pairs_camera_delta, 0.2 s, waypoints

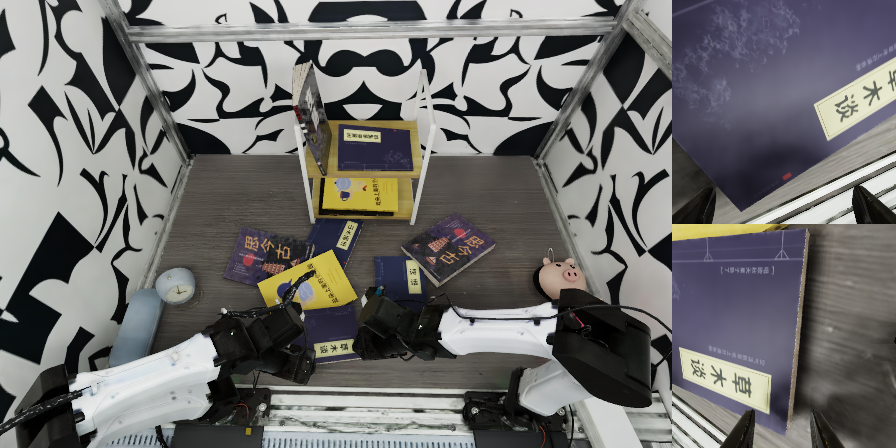R 62 276 830, -44 40 81, 89 8 45, 34. L -93 304 805, 32 45 84, 91 10 -40, 87. Camera 873, -2 -57 -82

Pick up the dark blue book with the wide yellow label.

R: position x=-2 y=+3 z=+10 rotation rx=+0.4 ry=-0.5 rz=-0.2 grip=+1 | L: position x=-3 y=+7 z=+12 rotation rx=+0.1 ry=-1.2 rz=-1.0 grip=+1
